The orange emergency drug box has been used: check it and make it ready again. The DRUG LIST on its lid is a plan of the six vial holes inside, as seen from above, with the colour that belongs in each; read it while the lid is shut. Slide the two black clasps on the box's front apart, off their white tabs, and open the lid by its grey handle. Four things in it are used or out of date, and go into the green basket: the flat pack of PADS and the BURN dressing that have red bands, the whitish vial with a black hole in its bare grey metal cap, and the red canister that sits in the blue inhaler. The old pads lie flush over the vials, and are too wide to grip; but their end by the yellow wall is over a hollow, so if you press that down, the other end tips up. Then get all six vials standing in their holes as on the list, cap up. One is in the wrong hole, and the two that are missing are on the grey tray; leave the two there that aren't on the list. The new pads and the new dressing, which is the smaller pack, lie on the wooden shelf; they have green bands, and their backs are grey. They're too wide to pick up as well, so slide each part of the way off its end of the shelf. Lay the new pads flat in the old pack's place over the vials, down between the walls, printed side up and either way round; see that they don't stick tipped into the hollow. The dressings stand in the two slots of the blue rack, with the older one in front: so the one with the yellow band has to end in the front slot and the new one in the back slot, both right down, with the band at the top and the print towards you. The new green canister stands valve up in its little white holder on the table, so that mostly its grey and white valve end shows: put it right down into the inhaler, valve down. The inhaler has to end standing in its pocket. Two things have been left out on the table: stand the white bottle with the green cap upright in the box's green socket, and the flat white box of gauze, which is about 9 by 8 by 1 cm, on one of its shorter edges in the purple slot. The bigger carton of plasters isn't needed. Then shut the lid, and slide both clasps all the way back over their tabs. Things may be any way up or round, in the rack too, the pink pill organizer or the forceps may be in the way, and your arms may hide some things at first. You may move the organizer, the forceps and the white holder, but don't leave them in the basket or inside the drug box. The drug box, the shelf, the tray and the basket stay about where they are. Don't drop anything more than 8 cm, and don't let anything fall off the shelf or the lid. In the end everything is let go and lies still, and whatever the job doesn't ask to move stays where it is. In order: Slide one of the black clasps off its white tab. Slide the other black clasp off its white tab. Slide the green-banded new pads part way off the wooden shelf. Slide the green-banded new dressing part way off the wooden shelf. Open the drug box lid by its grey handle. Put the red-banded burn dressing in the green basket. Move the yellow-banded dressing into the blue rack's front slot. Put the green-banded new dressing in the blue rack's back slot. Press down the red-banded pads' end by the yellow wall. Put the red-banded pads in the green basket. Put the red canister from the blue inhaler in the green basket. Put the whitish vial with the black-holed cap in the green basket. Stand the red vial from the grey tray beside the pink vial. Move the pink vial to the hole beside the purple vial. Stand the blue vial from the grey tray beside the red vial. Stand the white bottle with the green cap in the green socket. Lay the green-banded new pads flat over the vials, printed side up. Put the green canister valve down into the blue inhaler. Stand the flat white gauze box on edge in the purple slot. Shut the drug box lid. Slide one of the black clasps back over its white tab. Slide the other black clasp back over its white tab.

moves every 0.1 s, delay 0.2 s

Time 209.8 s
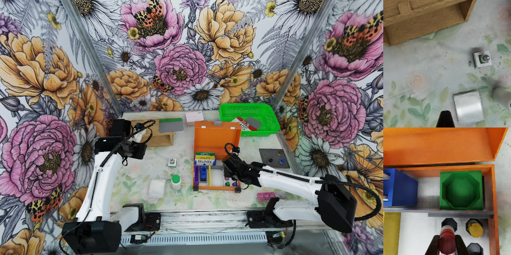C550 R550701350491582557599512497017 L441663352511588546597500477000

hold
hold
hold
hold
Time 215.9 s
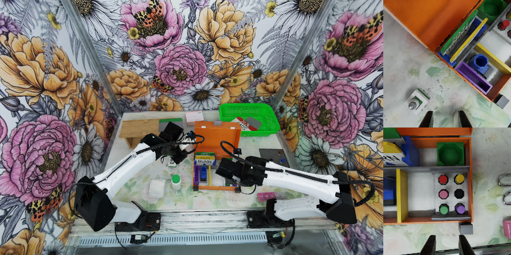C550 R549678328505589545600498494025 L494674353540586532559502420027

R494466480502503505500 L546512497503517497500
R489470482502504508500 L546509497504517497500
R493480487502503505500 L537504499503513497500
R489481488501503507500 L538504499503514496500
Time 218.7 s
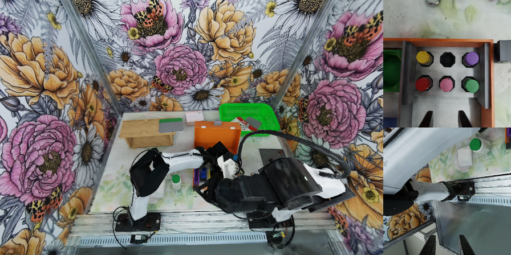C550 R505619289434570527569571485025 L543702341551586503499504400027

R477488475492498507500 L503501500
R472486471491497508500 L503501500
R470485470489497508500
R472485471487497508500
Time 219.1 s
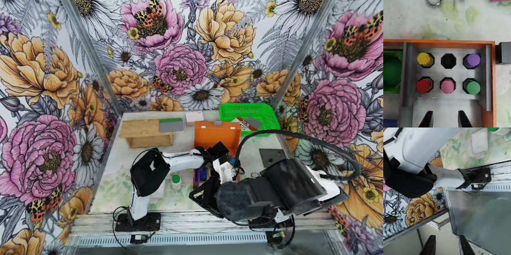C550 R498613283428565522563576481025 L543702342552586503499504400027

R491478482489497509500
R511476491493496509500
R525473499496496508500
R532466505503494510500
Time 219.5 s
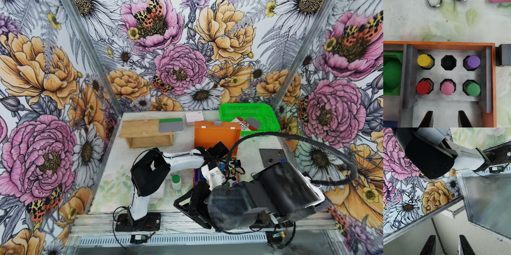C550 R492607278422560516555579474025 L544702342552585503499504400027

R533462510510493510500
R529469516518492507500
R523475521523492504500
R518484531524496500500
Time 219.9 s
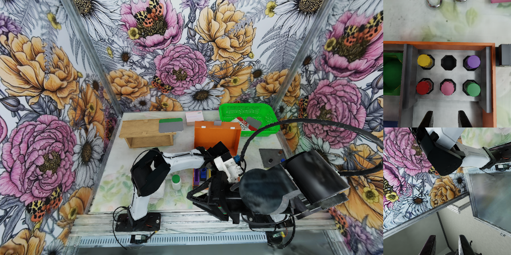C550 R501597281416552514548585480025 L544702342552585503499504400027

R516487539523500499500
R516489542521503499500
R523488539519503499500
R528486536517503499500
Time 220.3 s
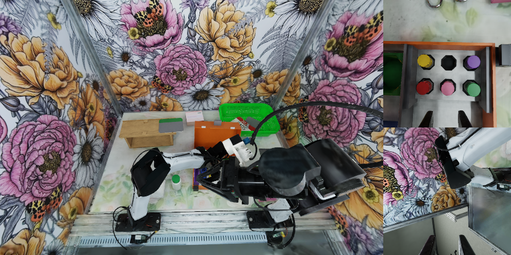C550 R506594292416548524549587497025 L544702342552585503499504400027

R529484533516503500500
R531488533516503498500
R533493532516503497500
R532496530515502496500
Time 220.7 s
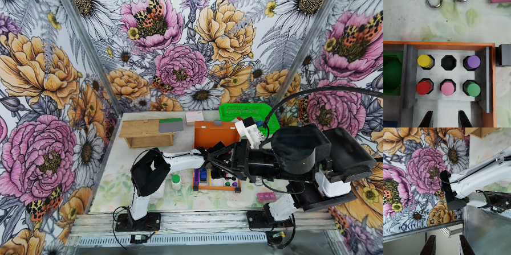C550 R514590304418544536550587506025 L544702342552585503499504400027

R530503527515501492500
R525507525514500489500
R517510518512499488500
R516516518511499485500
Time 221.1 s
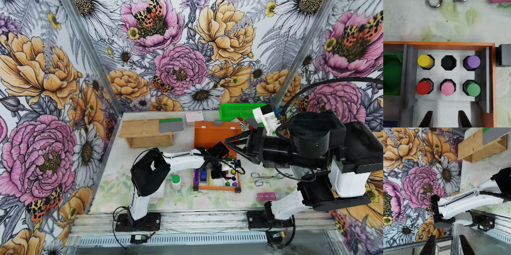C550 R526590315424544548556582513025 L544702342552585503499504400027

R520520519512499483500
R519518516510498486500
R522517515510497486500
R524517515510497485500
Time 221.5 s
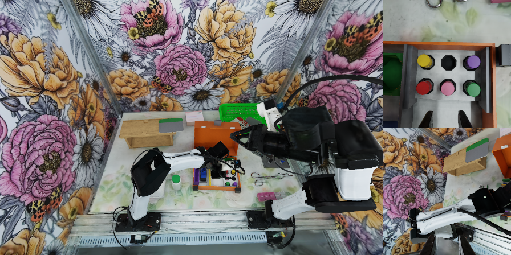C550 R532597324435551556570569518025 L544702342552585503499504400027

R519515514509497487500
R519517513508496485500
R521518514507496484500
R519517513506496486500
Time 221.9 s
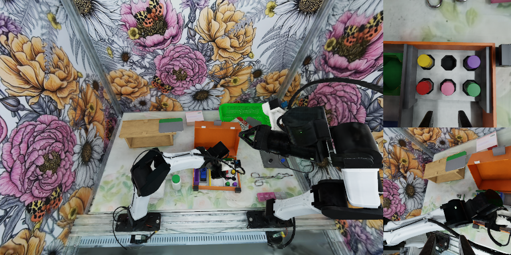C550 R541603329445556562580556520025 L544702342552585503499504400027

R521519511506495485500
R523521511506494484500
R520519510506494485500
R520520509504493485500
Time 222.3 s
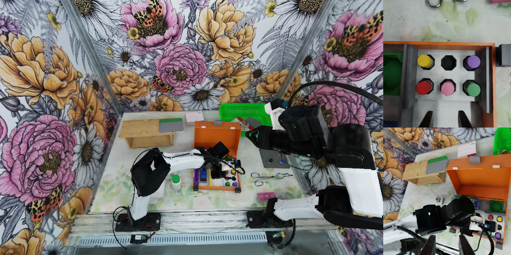C550 R551610335457562566589541519025 L544702342552585503499504400027

R518522508502492485500
R520524509500493486500
R519527506499492486500
R520528505498491486500
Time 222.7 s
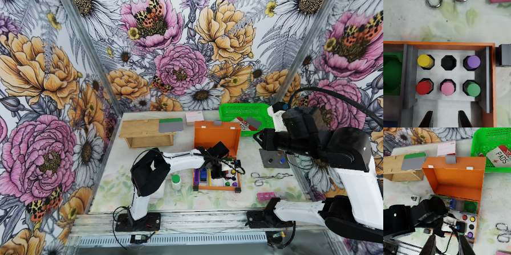C550 R561618339470569566595524518025 L544702342552585503499504400027

R519528505498491487500
R518530504496491488500
R516533502494490490500
R515535501493491491500
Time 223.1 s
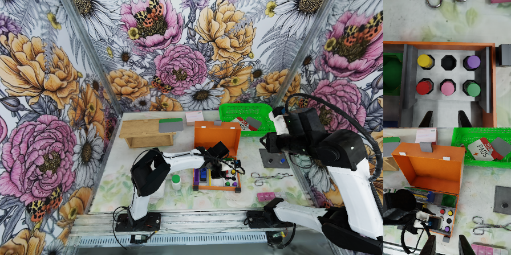C550 R571628341481577561598510517025 L544702342552585503499504400027

R507524500496491494500
R505525501495491496500
R507528503494491497500
R511536504491493497500
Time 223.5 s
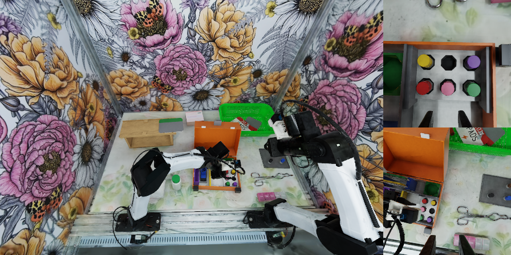C550 R577638341488583554598502520025 L544702342552585503499504400027

R509537511494492498500
R505535519498491500500
R504532524501491501500
R499520522504491502500
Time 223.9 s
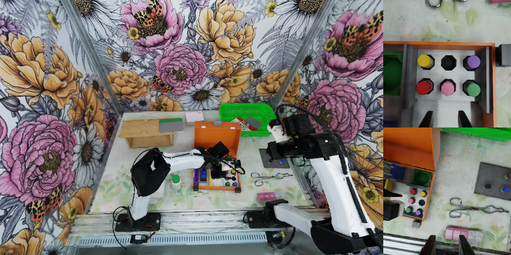C550 R584650343492590544598499519025 L544702342552585503499504400027

R497515522505491503500
R496513520505492503500
R497516518503494503500
R496515516502494502500
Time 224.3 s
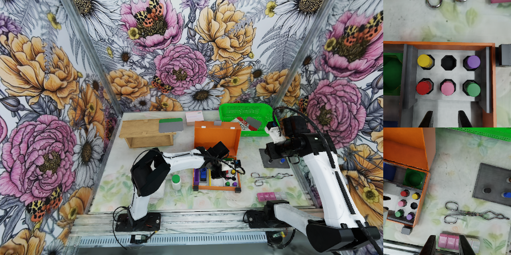C550 R586656348491589544597499523025 L544702342552585503499504400027

R496512514503495502500
R496510512503495503500
R497509511503496503500
R496509510502496503500
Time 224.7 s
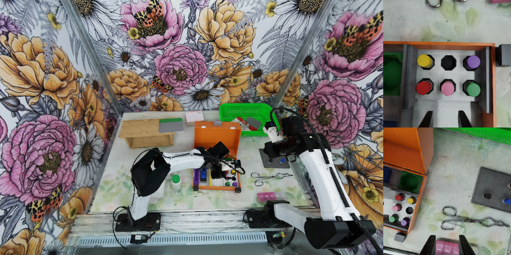C550 R587660352491589544597498525025 L544702342552585503499504400027

R495510510501496503500
R495510509501496503500
R495508506501496503500
R495505504502496503500
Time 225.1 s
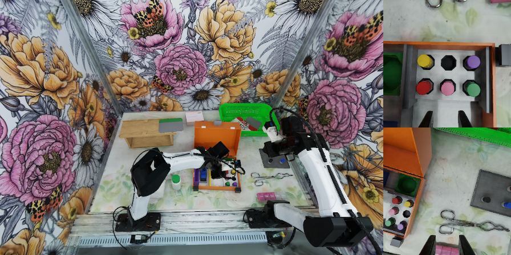C550 R588662354490589544597498525025 L544702342552585503499504400027

R494504503502496503500
R494504502501497503500
R494504501501497503500
R494503501501497503500
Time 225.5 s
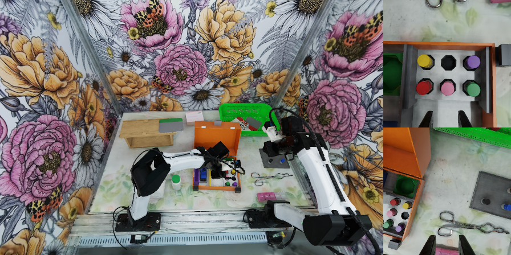C550 R588663355490589545597498526025 L544702342552585503499504400027

R494502501501497502500
R496500501
R498499501
R499500500
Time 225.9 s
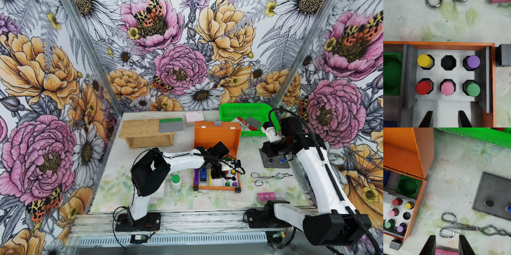C550 R587664355487589545596500528025 L544702342552585503499504400027

R499499499
hold
hold
hold
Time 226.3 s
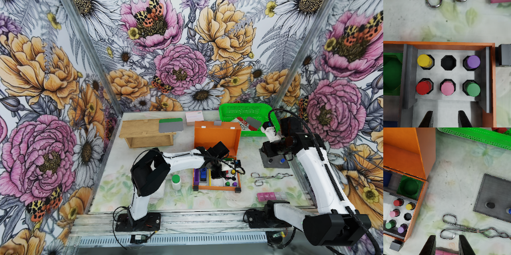C550 R587664355487588545596500528025 L544702342552585503499504400027

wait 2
L502502500500501499500
L504504501501501498500
L505505501
L506507501502501497500
L505509500502501497500
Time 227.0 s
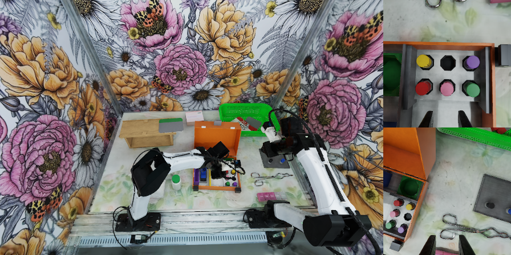C550 R587664355487588545596500528025 L544702342552585503499504400027

L504510500
L502512499
L502514499500501501500
L502513498
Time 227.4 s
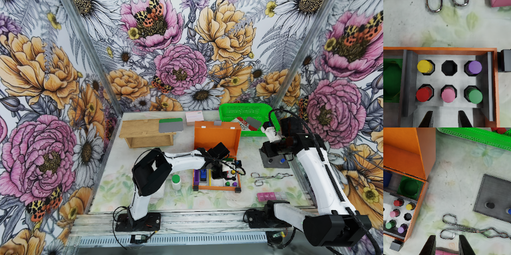C550 R587664355487588545596500528025 L546703342554584504498505400027

L502513498
L504510499500501501500
L505507501
L506507502
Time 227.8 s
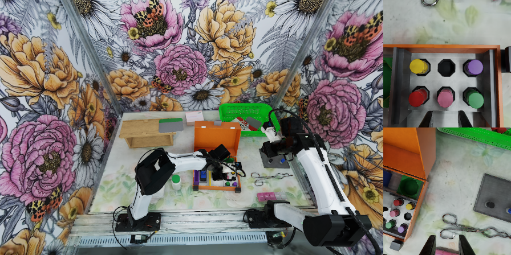C550 R587664355487588545596500528025 L546707341552585502497504400027

L507506502500501500500
L508504502
L508505502
L506506500
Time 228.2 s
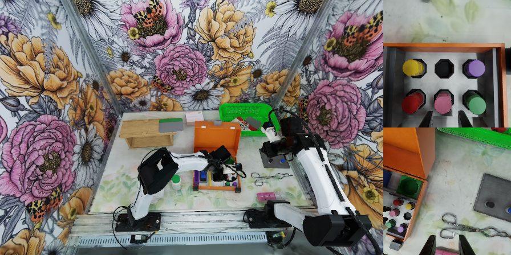C550 R587664355487588545596500528025 L547710341551586501497503400027

L506506500
L506503501
L505500502
L505498503
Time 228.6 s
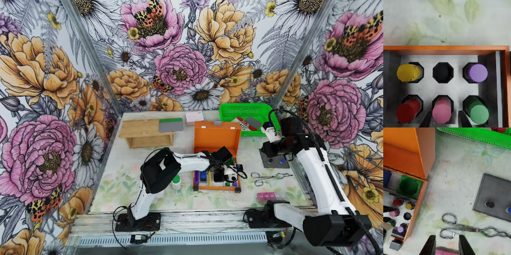C550 R587664355487588545596500528025 L548712340550587500496502400027

L504498503
L504498503
L502499502
hold
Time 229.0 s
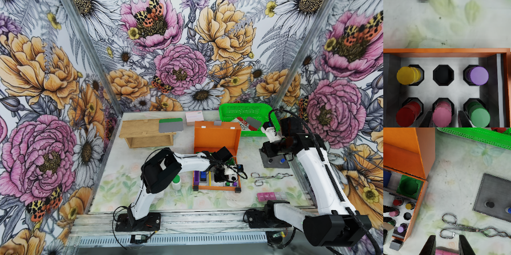C550 R587664355487588545596500528025 L549712341551586501496503400027

hold
hold
hold
hold
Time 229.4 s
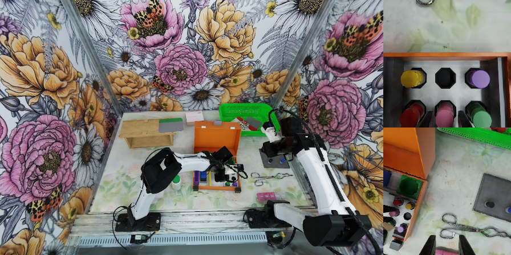C550 R587664355487588545596500528025 L549711341552585501496504400027

hold
L499501500500500501473
L499501500499500501473
L499501500499500501483
L499501500499500501484
L498501499499500501484
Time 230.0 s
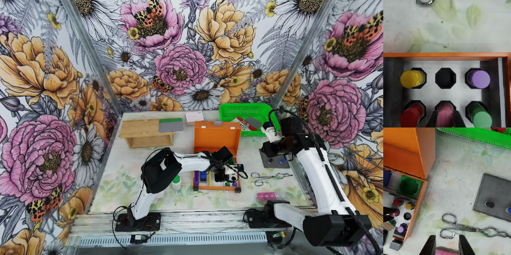C550 R587664355487588545596500528025 L550711341552585501496504400017

L498501499
L498501499
L498501499
L499501499
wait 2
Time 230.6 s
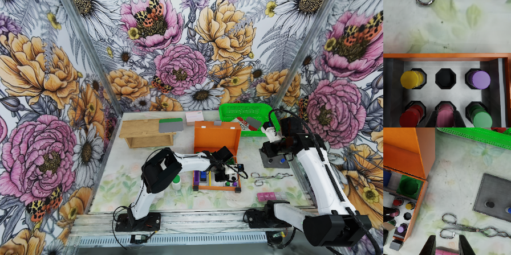C550 R587664355487588545596500528025 L549711341552586501496503400017

R513498500500507500500 L497490498500500501490
R526495500500514500500 L496479497499500502490
R537493500499520500500 L497466498
R541493499499521500500 L498456498
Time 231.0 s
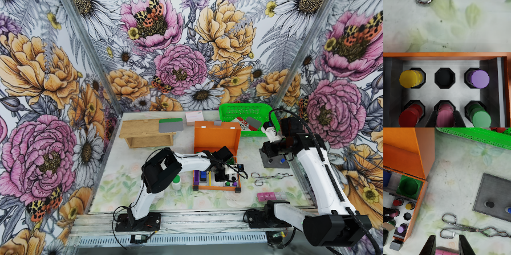C550 R589663355489588546597500524025 L549711341551586500496502400017

R527498499498515500500 L498462498
R522501499498512501500 L507465498
R519502499497510501500 L515471498503500497490
R520500500498510501500 L521473498503500496490
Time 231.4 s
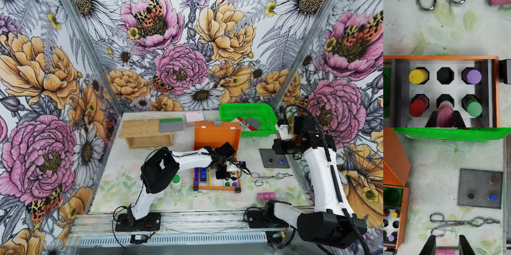C550 R599660355498588548600500505025 L549704341548588498496500400017

R518500501499509500500 L520481498503500496490
R513502500498507500500 L513490500
R508502500498504500500 L508501501
R505503501498503500500 L506505502
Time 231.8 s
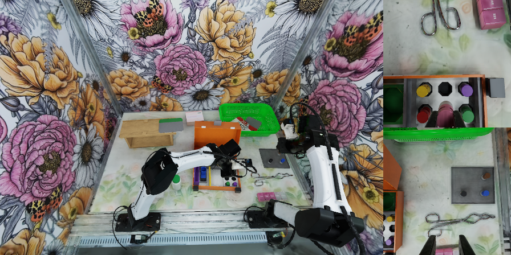C550 R604659355502588548600500496025 L556697340552585499494503400017

R504503501 L506506502
R503504500 L507505502
R503503501 L508503503503498498490
R502503500 L510502504503498498490
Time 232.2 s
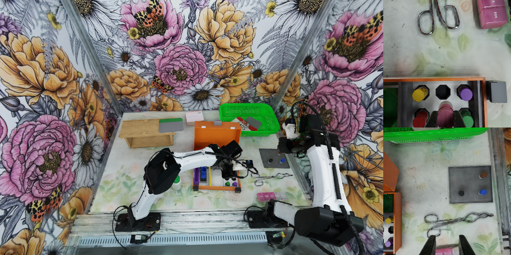C550 R605659355503588548600500494025 L556700339550587498494501400017

R502502500 L509500504503499497490
L507499505503499497490
L507496505504499497490
L507494505504499497490
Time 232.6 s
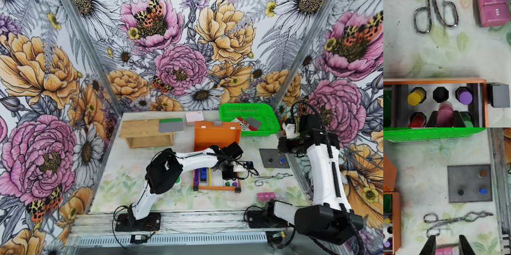C550 R606660355503588546600500493025 L557702339549587497494500400017

L506495505503499497490
L506495505503499497490
L505495504503499498490
L504496503502499498490
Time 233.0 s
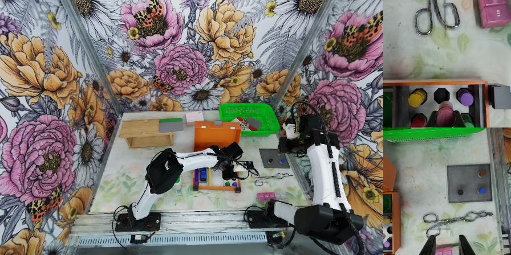C550 R606660355503588546600500493025 L557701340550586498494501400017

L502497502
L502497501
L500498501
hold
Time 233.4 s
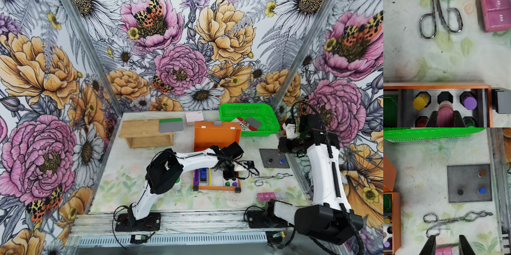C550 R606660355503589546600500493025 L558701340551586500495503400017

hold
L501503501501500498490
L502507501503500495490
L501508501503500496490
L498509499501500499490
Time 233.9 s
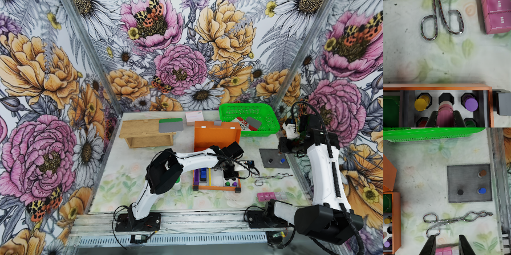C550 R606660355503589546600500493025 L559701341553585501495505400017

L500503500
L500504500500500500490
L499508499
L497512498499500502490
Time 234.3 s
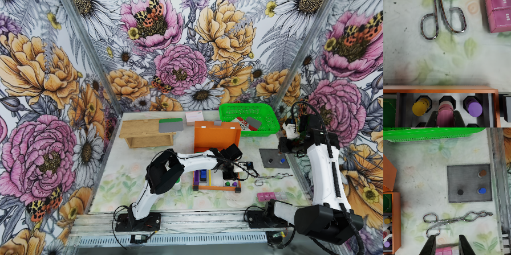C550 R606660355503589546600500493025 L559704341554584502495506400017

L497514498498500503490
L497514498498500503490
L497514498498500503490
L497511498
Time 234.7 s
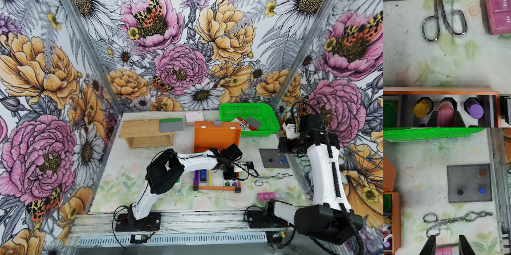C550 R606660355503589546600500493025 L559704341554584502496506400017

L497508498
L497508498
L497508498
L497508498
L497507498
L498505498
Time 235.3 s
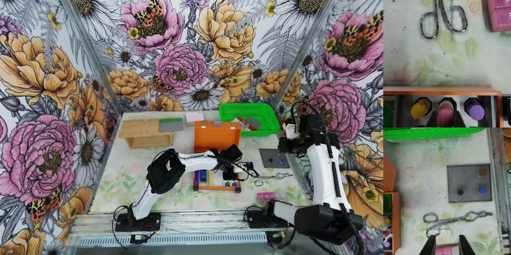C550 R606660355503589546600500493025 L559706341553585502496505400017

L498503499
L498502499
L498502499
L498502499
hold
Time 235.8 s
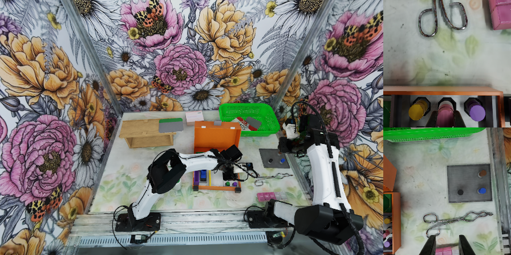C550 R606660355503589546600500493025 L559707341553585502496505400017

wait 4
L500501499
hold
L500502500
L500503500
L500505500500500501490
L501505500
L501505500
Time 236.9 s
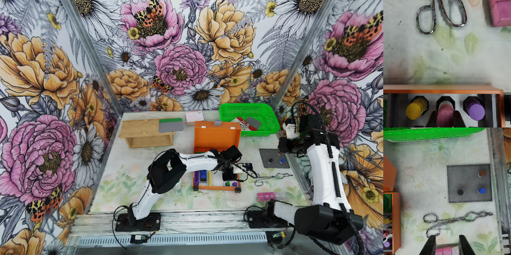C550 R606660355503589546600500493025 L558708341552586501496504400017

L502504501500500501490
L502506501
L502508501
L501509500499500502490
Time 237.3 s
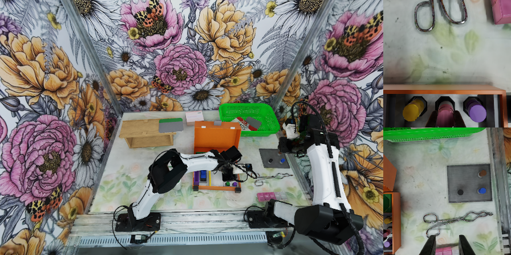C550 R606660355503589546600500493025 L558709341552586501496504400017

L501505500
hold
hold
hold
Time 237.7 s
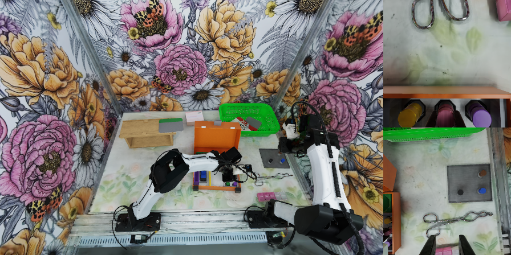C550 R606660355503589546600500493025 L559711341551586501496503400017

R508512503502506500515 L500500500499500501514
R517524507504513500515 L499500499499500501508
R519525508505514499508 L499500499500500501507
R523522512508517498500 L495489500
